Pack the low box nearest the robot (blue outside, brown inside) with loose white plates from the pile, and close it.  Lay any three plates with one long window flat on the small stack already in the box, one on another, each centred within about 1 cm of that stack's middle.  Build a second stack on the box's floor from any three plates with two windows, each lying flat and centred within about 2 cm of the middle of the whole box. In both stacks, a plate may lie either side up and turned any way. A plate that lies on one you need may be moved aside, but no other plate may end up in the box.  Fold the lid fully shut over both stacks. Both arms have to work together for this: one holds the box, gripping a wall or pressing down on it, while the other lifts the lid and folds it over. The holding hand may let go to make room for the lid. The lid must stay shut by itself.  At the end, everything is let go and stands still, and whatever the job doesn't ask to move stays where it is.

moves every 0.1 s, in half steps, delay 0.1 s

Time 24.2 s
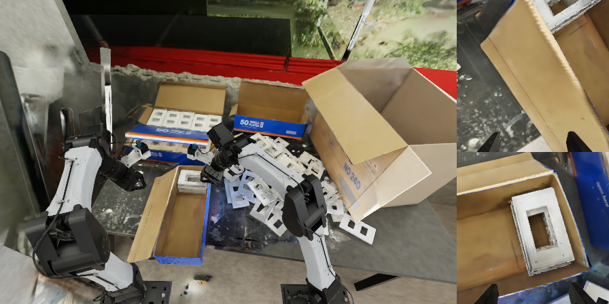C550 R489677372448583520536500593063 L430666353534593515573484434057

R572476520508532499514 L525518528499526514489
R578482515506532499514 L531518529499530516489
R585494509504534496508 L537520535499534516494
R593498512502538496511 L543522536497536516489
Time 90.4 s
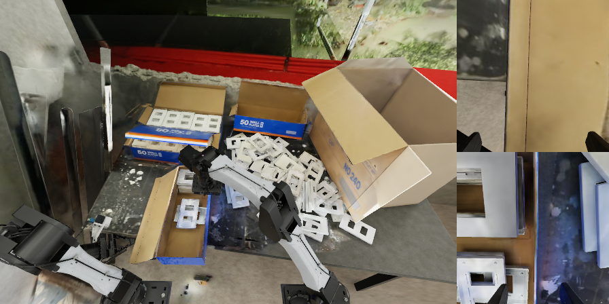C550 R489689358502597523600499497037 L422701311580548537552415496089

R508524495493500493474 L538498497499498490500
R506516497495500494500 L536500499
R506510497 L532504501
R506510497 L532506501
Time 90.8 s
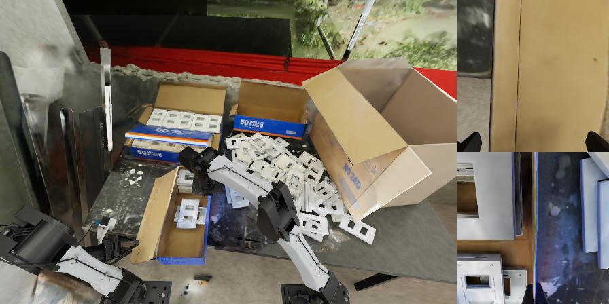C550 R489691358503598521600497497002 L427702310582545536549413497089

R506510497 L530508501
R506510497 L530508501
R506510497 L508480501500498502500
R506508497 L488450501500500502500
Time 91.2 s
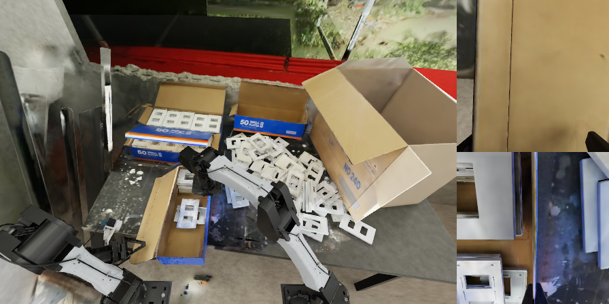C550 R489691358504598521600497497002 L431703309582545536549413497089

R506508497 L480428502
R506508497 L488416497
R506508495 L508408501494498497500
R506508495 L521400508490494501500
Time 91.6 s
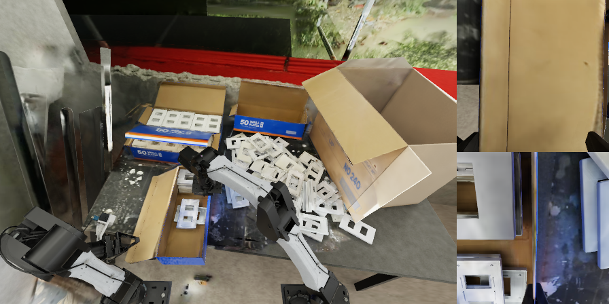C550 R489691358504598521600497497002 L425695311577551538557418494089

R506508495 L533394515487488511500
R506508497 L544390520485484515500
R504510498 L548398522485478517500
R502508496 L546408524485474517500
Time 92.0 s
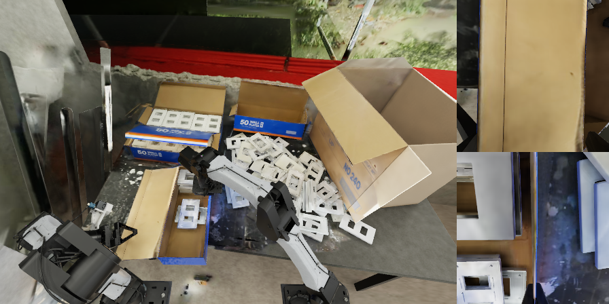C550 R490691358505597522600495498002 L426682315561569539576435496089

R500508496 L552416526487472513500
R497508494 L553420528487470513500
R497508494 L546430526489470513500
R497508494 L542436524489466517500
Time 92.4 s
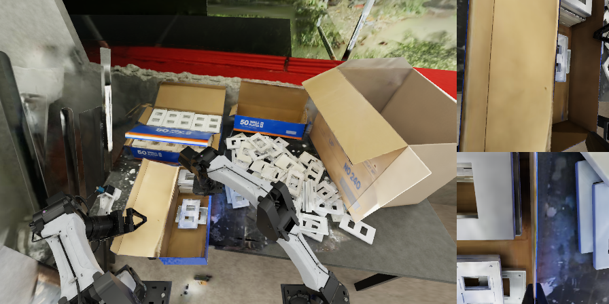C550 R490691358506597522600495498002 L436669319550577541584445500089

R498508496 L538442525490462521500
R498508496 L530450521494464519500
R498508496 L530458525494460523500
R498508496 L535466529492456527500
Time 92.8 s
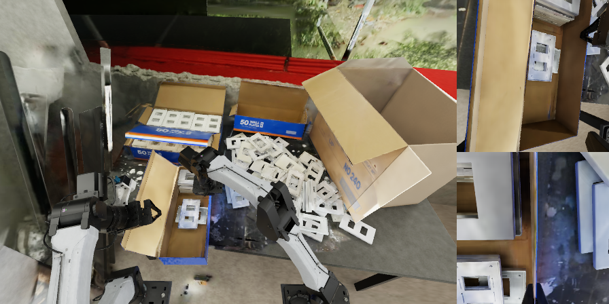C550 R490691358506597522600495498002 L446661319539583538589455507089

R498508496 L529470532496462524500
R494494497499502508499 L529478532498456526500
R490478497499500516499 L530486527499454532500
R494478501500500518540 L552486524503464532500
